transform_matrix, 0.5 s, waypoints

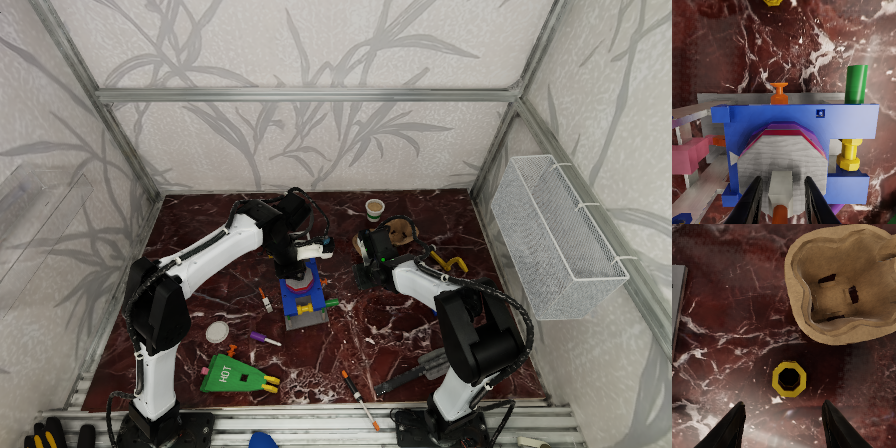R 372 -164 64, 49 17 -86, 30 -95 -1, 57. L 335 23 137, 6 -23 -97, -98 -21 -1, 31. Camera -121 -72 892, 63 0 -78, -1 -100 0
right matrix: 0.819 0.299 0.490 0.372 0.248 -0.954 0.167 -0.164 0.517 -0.015 -0.856 0.064; gripper: 0.057
left matrix: 0.207 -0.977 0.057 0.335 -0.950 -0.214 -0.228 0.023 0.234 -0.007 -0.972 0.137; gripper: 0.031

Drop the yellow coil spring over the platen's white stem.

right matrix: 0.836 0.263 0.482 0.369 0.233 -0.965 0.123 -0.169 0.497 0.010 -0.868 0.060
left matrix: 0.220 -0.973 0.076 0.330 -0.939 -0.232 -0.256 0.037 0.266 -0.015 -0.964 0.193; gripper: 0.032
